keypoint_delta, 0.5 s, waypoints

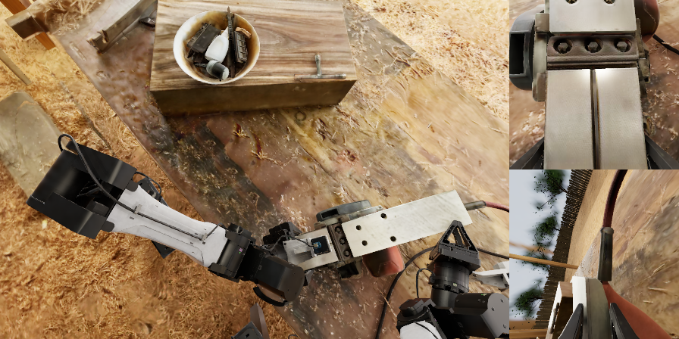R 444 594 55, 41 20 89, 23 92 -31, 26. L 127 667 8, 70 70 13, 23 -6 -97, 87. Camera 748, 2 95 30, 100 -2 0

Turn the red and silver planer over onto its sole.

R518494471533516482525497485 L519477492502482485516503464
